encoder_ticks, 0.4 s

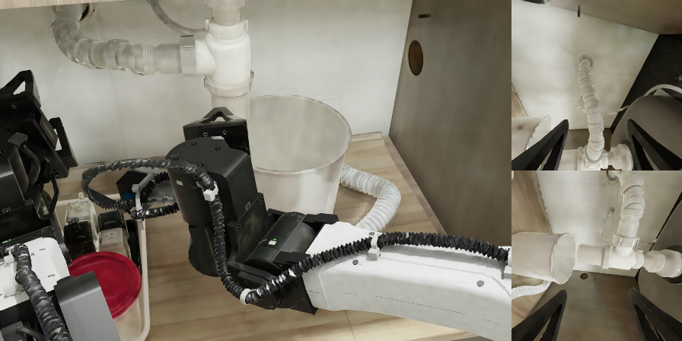R joints 49 81 61 9 58 -86, 362 34 358, 98 -15 -10, 12 8 99, 82. L joints 19 86 54 42 25 -104, 463 256 378, 98 -11 15, -13 19 97, 78. Camera -162 88 772, 74 -13 -65, -17 -98 0
2609,2970,2740,2153,2705,1066,82,2267,3031,2663,2527,2337,867,78

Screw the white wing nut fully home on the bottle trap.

2612,2961,2747,2155,2716,1069,82,2276,2976,2611,2525,2322,870,78
